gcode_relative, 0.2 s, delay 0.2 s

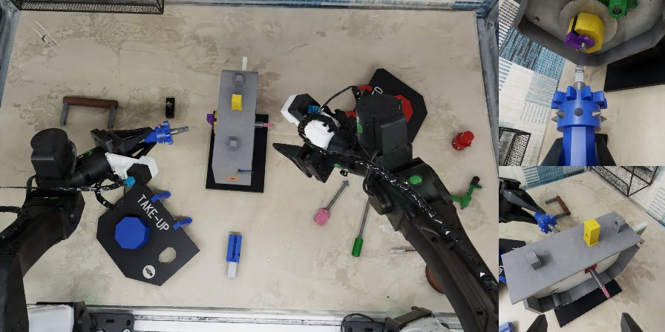R 329 -77 254, 44 73 -52, 86 -50 3, 57. L 357 189 137, 62 -73 -29, -59 -18 -78, 22. Camera 33 -11 1002, 30 0 -95, 3 -100 1

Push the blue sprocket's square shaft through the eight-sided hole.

T1 G91 G1 X0.0 Y0.0 Z0.0 A0.0 B0.0 C0.0 S58.1
T2 G91 G1 X-6.7 Y-9.7 Z2.7 A0.8 B-3.4 C-2.8 S0.0
